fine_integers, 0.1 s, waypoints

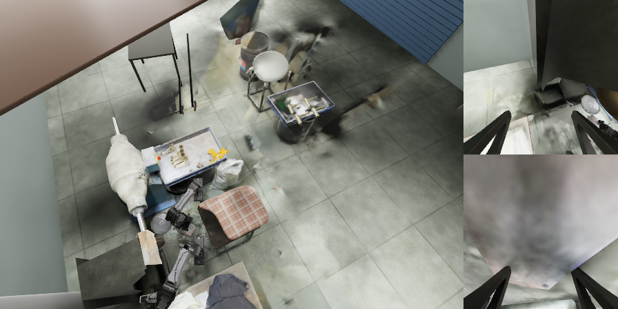R 149 -31 -397, -6 15 -99, -34 -93 -13, 92. L 269 528 303, 83 0 -56, 2 -100 3, 92. Camera -235 483 1960, -4 -48 -88, -100 8 0
14872,-3078,-39673,-29524,5088,1216,9200,26860,52800,30344,27559,557,14738,9200

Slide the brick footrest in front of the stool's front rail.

16769,-459,-38686,-28957,5037,596,9200,26858,52785,30360,27551,555,14743,9200
